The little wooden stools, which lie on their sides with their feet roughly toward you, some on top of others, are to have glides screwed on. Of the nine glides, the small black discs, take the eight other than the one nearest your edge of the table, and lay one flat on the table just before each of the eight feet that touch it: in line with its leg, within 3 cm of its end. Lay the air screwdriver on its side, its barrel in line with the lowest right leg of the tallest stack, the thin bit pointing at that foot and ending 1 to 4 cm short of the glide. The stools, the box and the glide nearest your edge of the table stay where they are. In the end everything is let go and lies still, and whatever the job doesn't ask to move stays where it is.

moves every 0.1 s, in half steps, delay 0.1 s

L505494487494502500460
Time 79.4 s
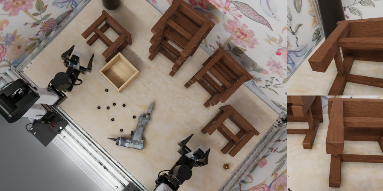C583 R566763231566529569573498432094 L433758336535511593591519464094

L513490475490502501460
L518486460484504501460
L519494453480504502479
L514516444473502506487
L512530435469504507500
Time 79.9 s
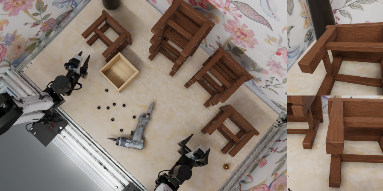C583 R566763231566529569573498432094 L437754329540515590589516457035

L511542428467506508500
L506546430468504510500
L508552434470504508500
L507554437473504509500
L510548440474504507500
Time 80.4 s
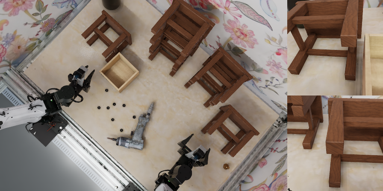C583 R566763231566529569573498432094 L441761314549532581583511446034

L513540440477504505500
L517534439479504503500
L521528440479504500500
L513516464486500499500
L511514471487498501500
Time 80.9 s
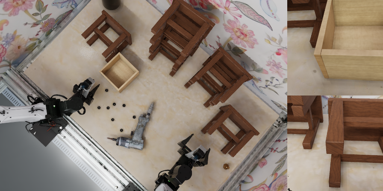C583 R566763231566529569573498432094 L446771299554547569576507436034

L513512472489498499500
L517512465489502499500
L511504479493498498500
L509500486493496498500
L511498488494498497500
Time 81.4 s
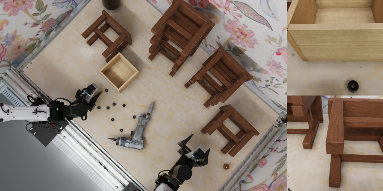C583 R566763231566529569573498432094 L448775292555554563574504432034

L513498485496498498500
L511498485496500498500
L512498486
L510496491496498498500
L512498489
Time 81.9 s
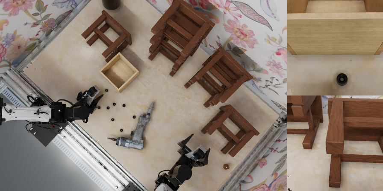C583 R566763231566529569573498432094 L449777289556557560572502431034

L510494491497498497500
L509494492
L506490500
L504490502
L506490503
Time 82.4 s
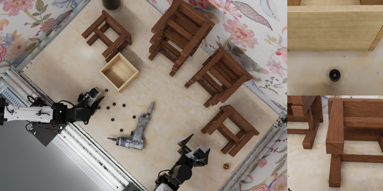C583 R566763231566529569573498432094 L450778287556558559572501430034

L506490503
L504490502
L503494503
L500498503
L498498504
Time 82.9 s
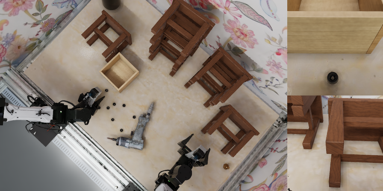C583 R566763231566529569573498432094 L451777287557558559572500431034

hold
hold
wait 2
L511512512
L519524521
L526530523
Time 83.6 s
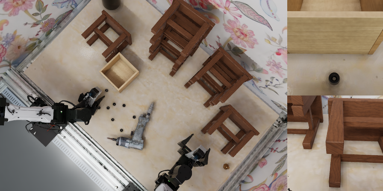C583 R566763231566529569573498432094 L451778288555558560573501432034

L529524517499506496500
L529508506499510493500
L527506503498510491500
L524506503499508493500
L520512504499508496500
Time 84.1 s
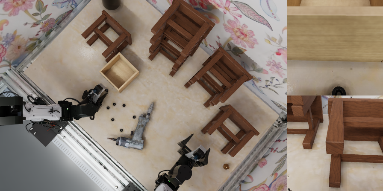C583 R566763231566529569573498432094 L454783292554558561574502433034

L518512505499508496500
L520510504499508496500
L520510504499508496500
L517510501497508497500
L511508498497508500500
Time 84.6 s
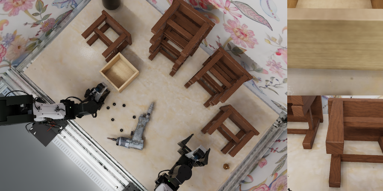C583 R566763231566529569573498432094 L456784294555557561574501433034

L505510493497508500500
L502510493497506503500
L502510493497506503500
L499510493497506503500
L500510494497506503500
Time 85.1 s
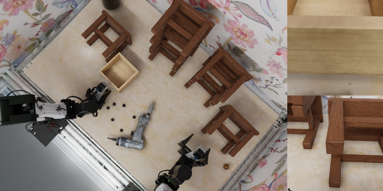C583 R566763231566529569573498432094 L457784295556556561574500432034

L499510493497504503500
L496510496
L496508496
L493508495
L493508495
L494508497
L493508498
L493508498498502504476
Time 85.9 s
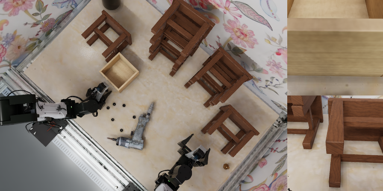C583 R566763231566529569573498432094 L458784294557556560573500431034

L493508498498502504476
L494508497498502504487
L494508497
L494508497
L496508496
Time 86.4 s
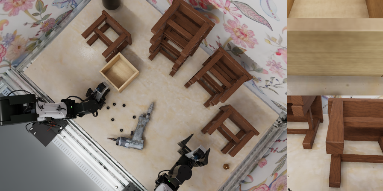C583 R566763231566529569573498432094 L458784295557556560573500431014

L497490497499500501505
L501474499499500499500
L501474499
L505476506
L511476509505494493500
L514476512506494492500
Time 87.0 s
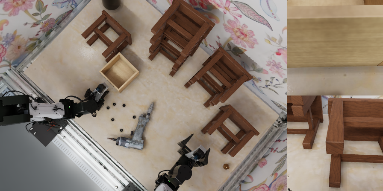C583 R566763231566529569573498432094 L457784293557560556570500429014

L514474512506494492500
L512474513506494492500
L512476511506494492500
L512476511506494489500
L512476511506494489500
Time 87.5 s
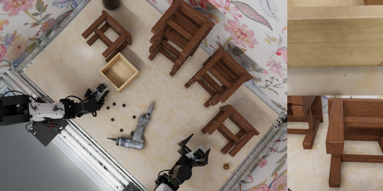C583 R566763231566529569573498432094 L457784293556561557571501429014

L511476512506494489500
L514478509505496490500
L511482506502498490500
L510486502502500493500
L506492500
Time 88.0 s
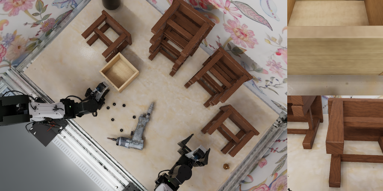C583 R566763231566529569573498432094 L458782294556557559572501431014

hold
hold
hold
hold
R484496506499496501460 L497490500
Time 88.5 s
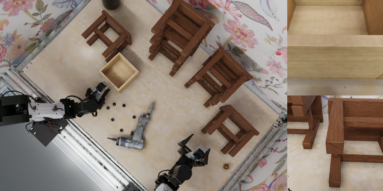C583 R566763231566529569573498432094 L458781294557556560572500431014

R468490510499490501460 L494480500
R444488518497484503460 L489472502500500500500
R427492523496478504478 L481474506
R414508524491474508487 L470486511500498508500
R413520523490474509500 L464496514499498511500
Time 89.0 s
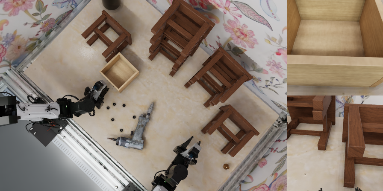C583 R558759234560528575578498438034 L458774295560552561573496432014

R411526521487474509500 L458504516499498511500
R410526522488474508500 L452510522499498514500
R411524521488474508500 L445518526499500514500
R414522521490476507500 L442524525498500515500
R415522520490476507500 L446528527498502515500
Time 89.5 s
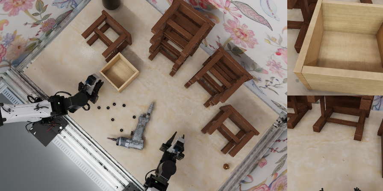C583 R541762240544534583589498454033 L451769302556550566578496437014

R417522519490478507500 L452528527498504513500
R420522516490480507500 L456528529498504513500
R421520517488480505500 L462528529498504510500
R424518518490482504500 L472520531498506507500
R424514520490482504500 L474518534500506506500
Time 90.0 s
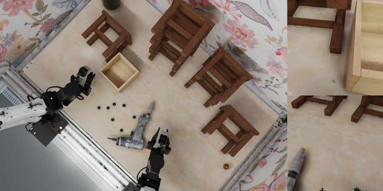C583 R522765245526541588596498473033 L441770312550551570582498443014

R425508525493482504500 L478516536500508503500
R428506528493482504500 L480518534500508503500
R428508530493482504500 L484520533500508503500
R426512529491482502500 L487518533500510500500
R425512530493480501500 L488516538501508499500
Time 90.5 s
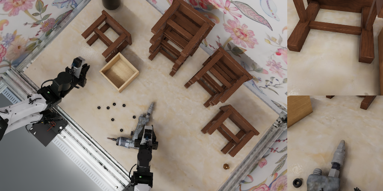C583 R505767249510546588599499489033 L435771322546550573585499447014

R425512530493480501500 L490510539504508496500
R425512530493480501500 L494506541506508495500
R425510530493480501500 L494502544507508493500
R422512530493480501500 L495498548507508493500
R421514529492480500500 L498492551510508493500
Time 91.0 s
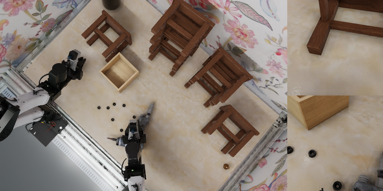C583 R489770255495550586600499506033 L428774331543550575587499451014

R418518529492478500500 L500490554512508492500
R419520527492478500500 L500492551512508492500
R447514519493486501500 L505494533509510495500
R450514516494486500500 L512496525509510495500
R450512516494486500500 L514498522507510496500
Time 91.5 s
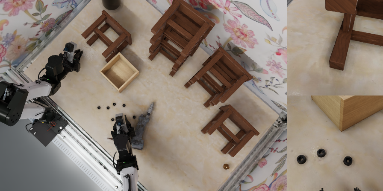C583 R476773259485554583598499519033 L425775341543547577588498452014

R444514518494482500500 L510506520504508496500
R458512514494486500500 L508504515503508497500
R466510510496488501500 L511504509504508499500
R469510507496490498500 L512506508504508499500
R464510508496488498500 L514512506501508499500
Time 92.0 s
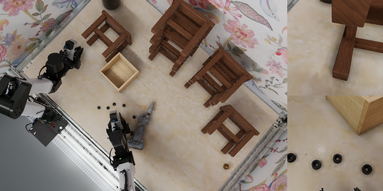C583 R469775262479556580597500525033 L425775345544544578588498452014

R467510508496488498500 L513512505500508500500
R471510507496490498500 L513508505501506499500
R473510506497490497500 L513508505501506499500
R473510506497490497500 L511512503500506500500
R473510506499490499500 L508512503500506500500
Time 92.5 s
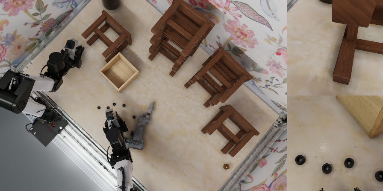C583 R465776263476557578595500530033 L426777346544544578587498452014

R478508506499492499500 L508508503500506500500
R483504505499494499500 L507508499500506500500
R486502505 L509506498500506500500
R487500504 L507508496500506500500
R489502502 L507510496499506501500
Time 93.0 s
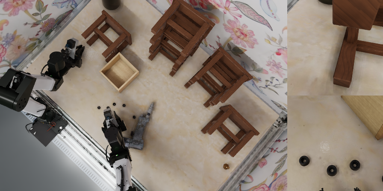C583 R463777264474558578595500531033 L426777347545543579587498451014

R489504502 L507508496497506500500
R491504502 L506504497
R494504500 L503502497
hold
hold
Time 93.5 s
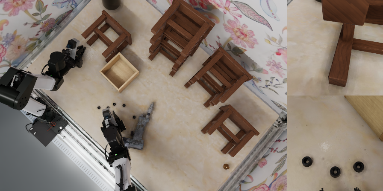C583 R462777264473558577594500533033 L427778346547543577586497449014

hold
hold
R494514514 L503510506
R490526525 L504516510
R487532531 L506518513
R489524529 L508510515
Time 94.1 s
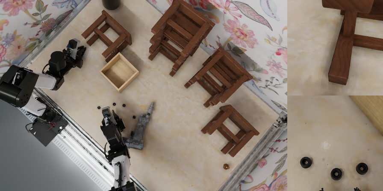C583 R461781265474560575594500533033 L428781347547545576586497449014

R492502524507500505500 L506498513506500497500
R490494525510500505500 L506494513506500497500
R492498521508500503500 L505496512
R495504521506500503500 L507498510
R495506518 L505500509
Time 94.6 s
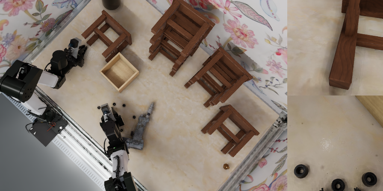C583 R459784269473559576594500534033 L428782349547545576586497449014

R495510515 L504502507
R498514513 L504500507
R500516508 L504500507
R501516501 L504498504
R503516497 L503496503
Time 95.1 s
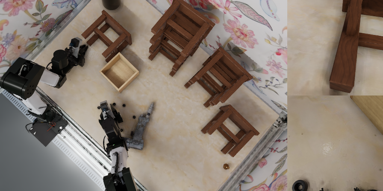C583 R457784273472557577594500534033 L429784350547545576586497449014

R506516495 L501496501
R506516495 L501496501
R505516493
R505516493
R505516493
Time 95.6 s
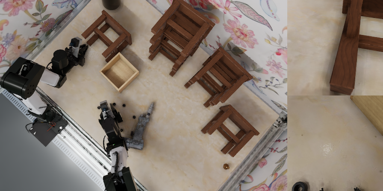C583 R457784273471556578594500534033 L429783350547544577586497449014

R505516493
R506516492
R506516492
R506516492
R506514492
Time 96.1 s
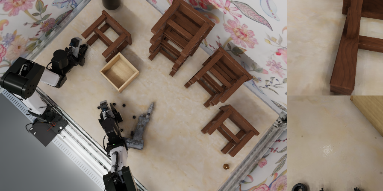C583 R457784273471556578594500534033 L429783350547544577586497449014

R505514490
R505514490496502498476 L500500500500500500514
R505514490496500498476 L500500500500500500512
R506506495496502498487 L500500500500500500508
R507500496
R504494499
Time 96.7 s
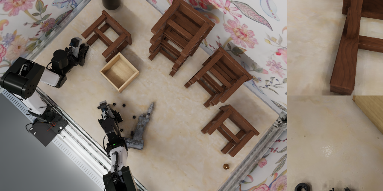C583 R456784273470555578594501535014 L429783350547544577586497449026

R504488499497502497500
R504482502499500499505
R503476503
R503474503
R500476503
R500478503
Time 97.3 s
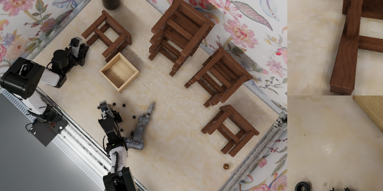C583 R457784273471557577594501535014 L429783350547544577586497449026

R498476504
R498476504
R500476506
R500478506
R498478507507500502500
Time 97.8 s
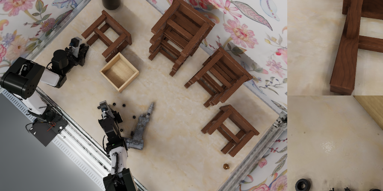C583 R457784272471559576594501535014 L429783350547544577586497449026

R498478510508500503500
R497478511510500502500
R497478511510500502500
R497480511508500503500
R497478511508500503500
R497480511508500503500
R500466508507500502500 L495482491500500500508
R501454507507500502500 L491464484500500500508
R510448505504504502500 L489450473500502500500
